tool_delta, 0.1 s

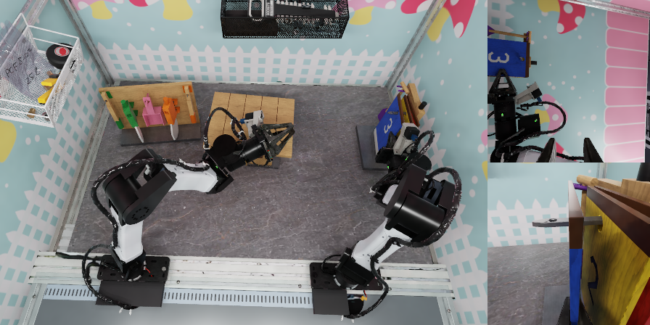R 462 772 523, 13 11 99, 99 0 -13, 4. L 121 653 462, 88 -25 39, -29 -96 5, 23. Camera 922, 0 87 48, 100 0 0

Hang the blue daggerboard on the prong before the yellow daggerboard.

R498504501502499500496 L500500500500500500501
